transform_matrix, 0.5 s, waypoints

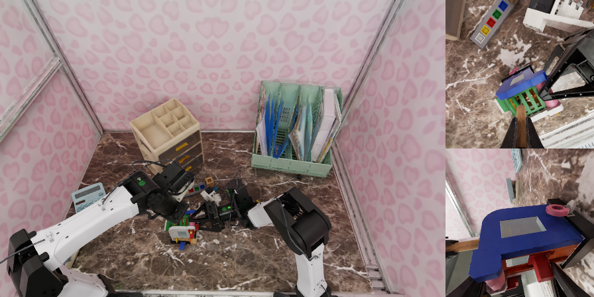R 234 47 94, -25 94 -22, 1 -22 -97, 74. L 233 100 182, 23 -12 -97, -50 -87 -1, 11. Camera -103 -57 912, 63 2 -77, 1 -100 -1
right matrix: 0.968 0.010 -0.251 0.234 0.246 -0.225 0.943 0.047 -0.047 -0.974 -0.220 0.094; gripper: 0.074
left matrix: 0.836 -0.500 0.229 0.233 -0.484 -0.866 -0.124 0.100 0.260 -0.007 -0.966 0.182; gripper: 0.011

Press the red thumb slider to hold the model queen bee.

right matrix: 0.968 0.011 -0.250 0.235 0.246 -0.224 0.943 0.047 -0.046 -0.974 -0.220 0.094; gripper: 0.071
left matrix: 0.834 -0.503 0.225 0.233 -0.488 -0.864 -0.123 0.101 0.257 -0.007 -0.967 0.185; gripper: 0.000
